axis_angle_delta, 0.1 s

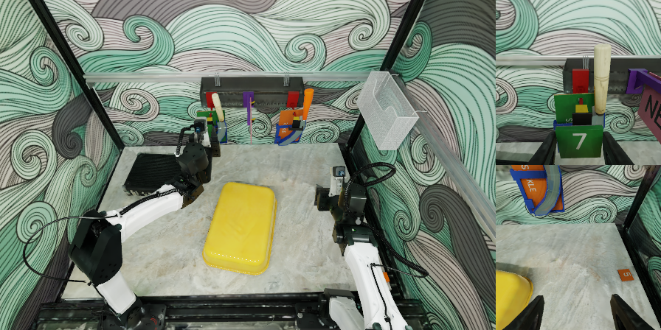R 339 -324 233, 91 0 -42, 1 -100 1, 62. L 487 81 355, 100 2 6, 2 -100 -2, 42. Camera -126 -55 908, 64 0 -77, -1 -100 0

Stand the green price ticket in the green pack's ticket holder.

right position: 0.0 0.0 0.0; gripper: 6.3
left position: 1.7 -0.2 1.0; rotation: 0.51 -0.86 0.03 3.7; gripper: 0.0
